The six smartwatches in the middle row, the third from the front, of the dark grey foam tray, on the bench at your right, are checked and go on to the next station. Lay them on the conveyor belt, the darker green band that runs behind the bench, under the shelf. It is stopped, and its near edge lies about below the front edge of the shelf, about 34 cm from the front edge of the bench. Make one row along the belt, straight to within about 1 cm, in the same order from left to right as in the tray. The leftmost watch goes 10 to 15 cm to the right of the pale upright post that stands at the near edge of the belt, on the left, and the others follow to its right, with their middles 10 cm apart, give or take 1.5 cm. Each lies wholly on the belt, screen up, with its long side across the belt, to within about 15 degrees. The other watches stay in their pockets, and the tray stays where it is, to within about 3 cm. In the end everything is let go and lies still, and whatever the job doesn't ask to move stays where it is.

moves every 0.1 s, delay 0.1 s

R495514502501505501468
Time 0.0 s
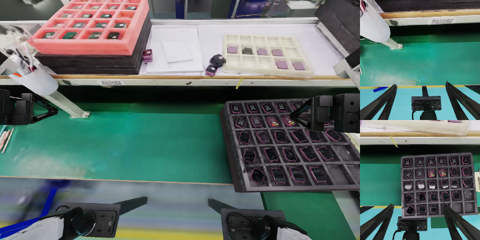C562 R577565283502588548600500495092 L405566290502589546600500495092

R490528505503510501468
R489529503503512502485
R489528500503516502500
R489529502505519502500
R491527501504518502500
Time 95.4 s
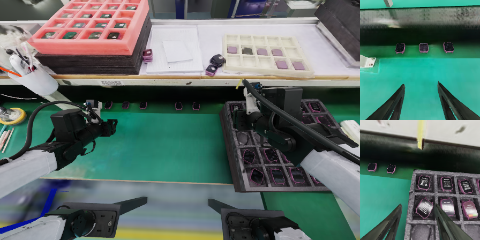C562 R558604308502573568600493505060 L415624315502566575600500498060

R525493488500489501500
R525492489500489501500
R525493489500489501500
R524491491501489501500
R525488493503488500500
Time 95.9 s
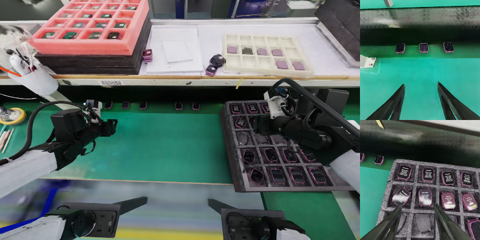C562 R574605303500577563599493509060 L415624315502566575600500498060

R526486495503488500500
R525484498503488500500
R527483501504488500500
R529484501504488500500
R528484501504489499500
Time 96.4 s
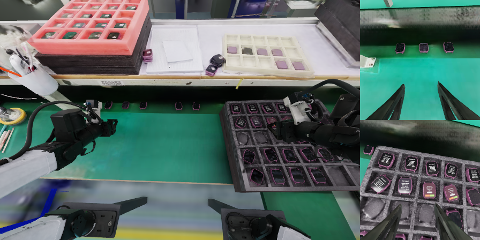C562 R590606297497580560599493514060 L415624315502566575600500498060

R529485501505489499500
R530485501505489499500
R530486501504490499500
R525491502505490499500
R520495504506491499500
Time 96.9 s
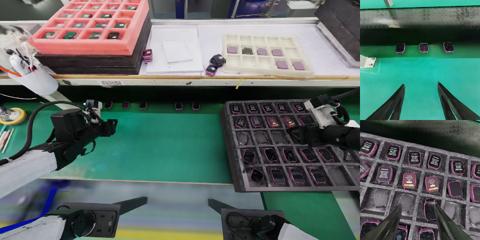C562 R606606293495582557598493518060 L415624315502566575600500498060

R515497504506492500500
R512496505506493500500
R510493507506494500500
R508490508506495500500
R504491509506496500500
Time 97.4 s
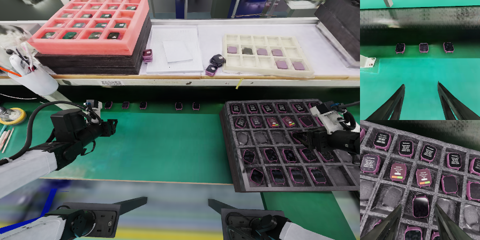C562 R613611291493582556597493523060 L415624315502566575600500498060

R501492510505496501500
R499495510504497502500
R499497509504497503500
R499497509504497504500
R499494509504498503500
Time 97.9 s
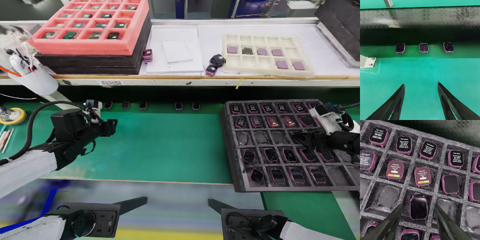C562 R613613291491583555597494524060 L415624315502566575600500498060

R499491509505498502500
R499488510505498501500
R499488509505498501500
R499488509505498501500
R499488509505498501500
R499489508505498501500
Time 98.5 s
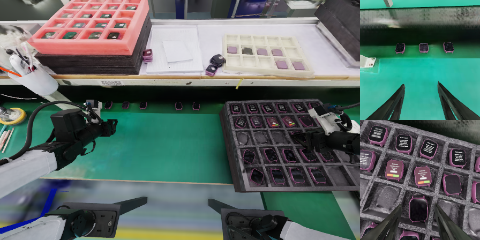C562 R614613292490582556597495524060 L415624315502566575600500498060

R498493506503498501500
R498496503
R499499502
hold
hold
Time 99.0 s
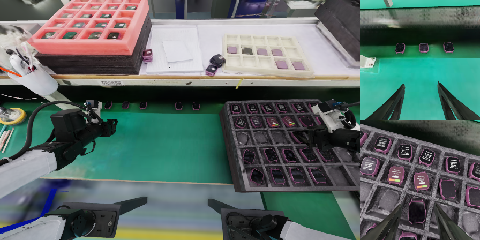C562 R614611294489580558597495526060 L415624315502566575600500498060

hold
hold
hold
R500506499499500501483
R500511499498501503483
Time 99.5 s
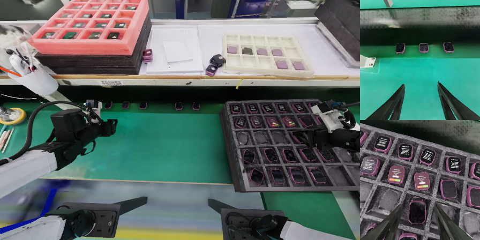C562 R613611293488581558596495526056 L415624315502566575600500498060

R500514499497500503491
R499512500497500503500
R499509500498500502500
R500507500498500502500
R500506499
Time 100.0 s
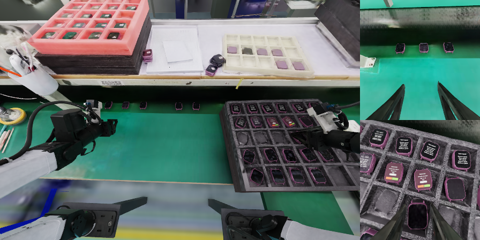C562 R613615293485582555597500526044 L415624315502566575600500498060

R500506499
R498505499499501501500
R497506498
R497507498
R496507497
R496507497
R497508497
R497508496
R497508496
R497508495497501502500
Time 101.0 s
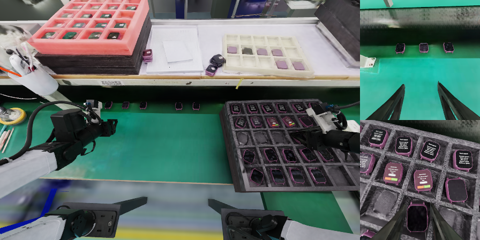C562 R613616294484582556596500526044 L415624315502566575600500498060

R498506495497501501500
R498506495497501501500
R498506495497501501500
R498506495497501501500
R498506495497501501500
R498505496497501501500
R499504497
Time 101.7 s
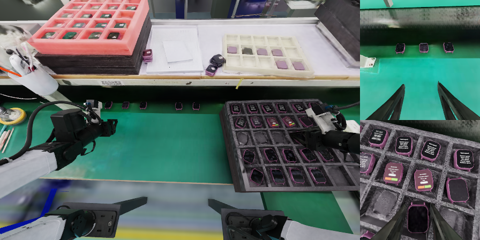C562 R613617294484581556597501526044 L415624315502566575600500498060

R499504498
R499504498
R499504498
R499504498
R499504498
R499504498
R499503498
R499504498
R499503498
R499503498
R499503498499500500495
R499503498499500500495
R499502499499500501492
R499502499499500501492
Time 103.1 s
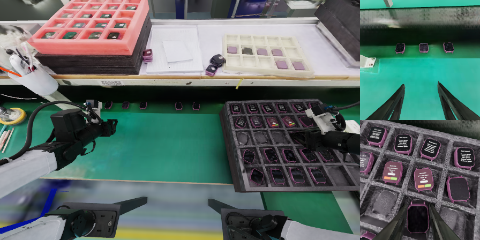C562 R613617293485582555597501525039 L415624315502566575600500498060

R499501499499500501492
R499502500499500501495
R499501500500500501506
R500497502500500500500
R500493504501500499500
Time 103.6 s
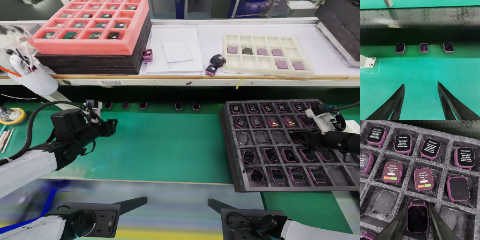C562 R613617293485582555597501525039 L415624315502566575600500498060

R501487505503500497500
R501480505505500495500
R500470504507499493500
R500460504510499491500
R502461506510499491500
R504463509511499492500
R505467510511499493500
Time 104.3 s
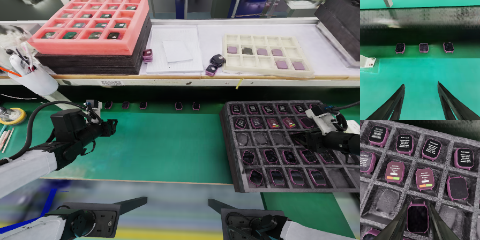C562 R612615291487584554597499524039 L415624315502566575600500498060

R505470511510498494500
R505470512511498494500
R505470512511498494500
R504472511510498495500
R503479510508498496500
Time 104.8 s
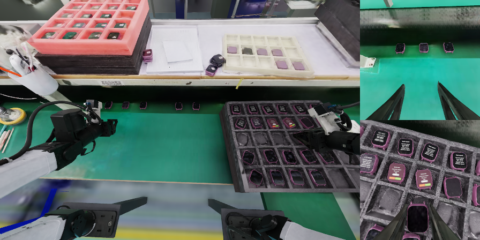C562 R612612291490582556597496524039 L415624315502566575600500498060

R503485509506498498500
R503490507504499498500
R502493505502499499500
R501497502
hold
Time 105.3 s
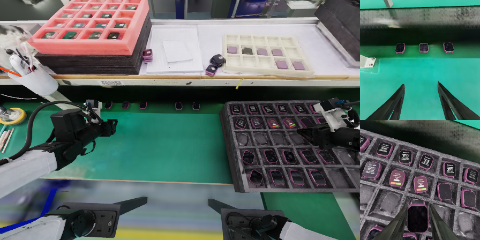C562 R613607294492579561597491524039 L415624315502566575600500498060

R500502499
R499502499
R500502499
R500502499
hold
hold
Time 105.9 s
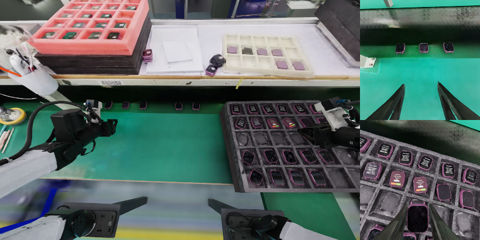C562 R613607294491579561597492525039 L415624315502566575600500498060

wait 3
R487496504501501500500
R474491509501502501500
R464487511502504501500
R459491508501507502500
R458499504499509504500
R459504503498510505500
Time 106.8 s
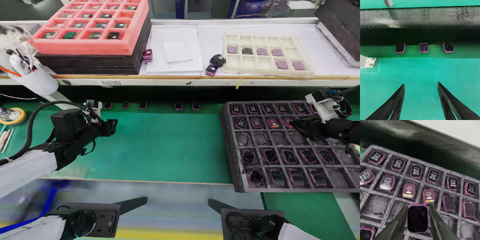C562 R601601300491576565596488527039 L415624315502566575600500498060

R461507502498511505500
R461508501498511504500
R462509500498511504500
R463510500498512503500
R464510501498512503500
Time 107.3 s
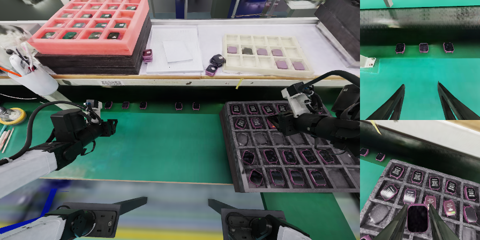C562 R581599304491574567597491523039 L415624315502566575600500498060

R466510501498512503500
R467510501499513503500
R467510501499513502500
R468510501499513502500
R469510502500513502500
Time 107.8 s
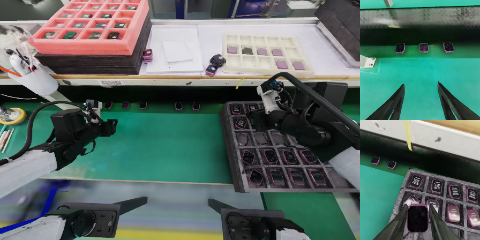C562 R563599308491573568598493520039 L415624315502566575600500498060

R470512502500514502500
R471515502499514501500
R472520503498514501500
R472521505498514501500
R473518507500513500500
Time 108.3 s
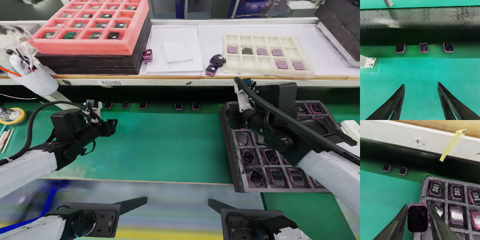C562 R545601310493572570599495515039 L415624315502566575600500498060

R472516508501513500500
R472513511503513501500
R471511512504513501500
R471511513504513501500
R471513512504513501500
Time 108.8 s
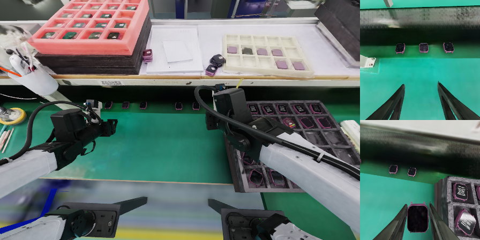C562 R529608312497572569599496510039 L415624315502566575600500498060

R472513512505513501500
R472514512505512501500
R471514513505512501500
R471514512505512501500
R470514512505512501500
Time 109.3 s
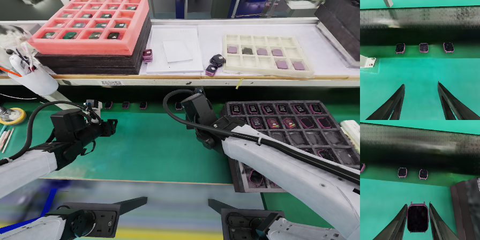C562 R513614316500571571600497504039 L415624315502566575600500498060

R469514512506511501500
R470514512506511501500
R470515511506511501500
R469515512506511501500
R470516511505511501500
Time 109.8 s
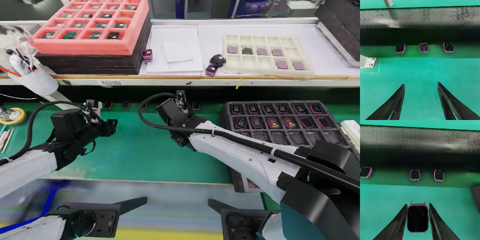C562 R497621320503568573600498498039 L415624315502566575600500498060

R470517511504510500500
R471518511504508500500
R471517512504507500500
R472518515503506499500
R473518520503506499500
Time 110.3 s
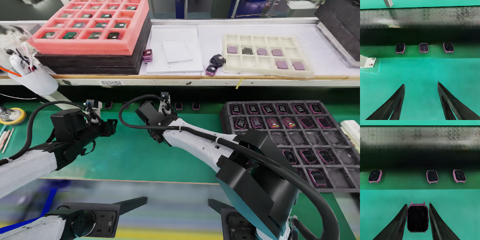C562 R481627325504567574600500494039 L415624315502566575600500498060

R475518523504506499500
R484517530503506498500
R492515535503505498500
R498513537503505498500
R504511528502504497500
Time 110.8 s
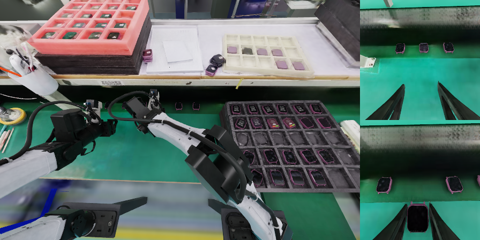C562 R468632335504566575600501493039 L415624315502566575600500498060

R509513527501504497500
R510515524501503497500
R508516523501503497500
R509518519500502496500
R509517516500502496500
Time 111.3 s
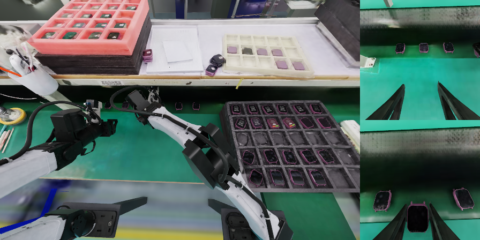C562 R467634344505565576600502492039 L415624315502566575600500498060

R509515513500502496500
R509513513500503497500
R510513513500503497500
R510514513500503497500
R511515512500503497500
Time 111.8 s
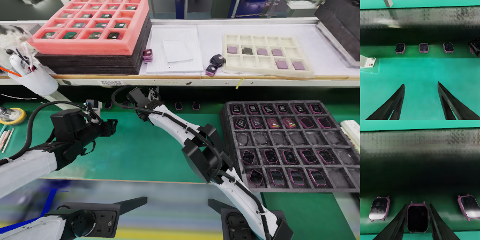C562 R467635348505565576600502492039 L415624315502566575600500498060

R510515509500503497500
R510514506500503497500
R510513504500502497500
R510512504500502497500
R511512504500503497500
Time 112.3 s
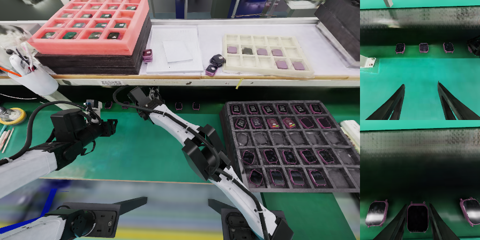C562 R467636350505565576600502492039 L415624315502566575600500498060

R511512503499503497500
R511512503500503497500
R509510502500503497500
R506506501500502497500
R503505499
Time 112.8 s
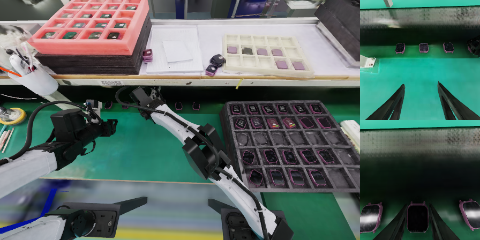C562 R469638351507565575600500490039 L415624315502566575600500498060

R502503499
hold
hold
R501501500500500500522
R501501500500500500522
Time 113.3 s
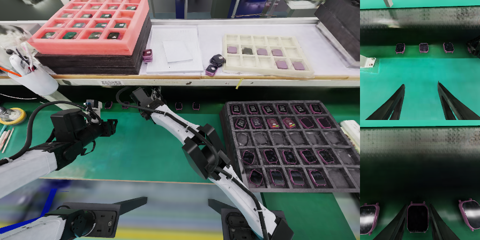C562 R469638351508565575599499490043 L415624315502566575600500498060

R500501499500500500513
hold
hold
hold
R497494493
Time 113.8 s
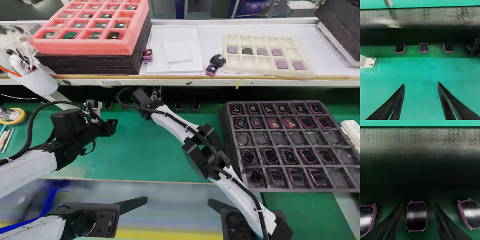C562 R470639351509565575599498489060 L415624315502566575600500498060

R496488487501499502500
R495480474502500503500
R496474464502500503500
R491473468502499504500
R487470465503499504500
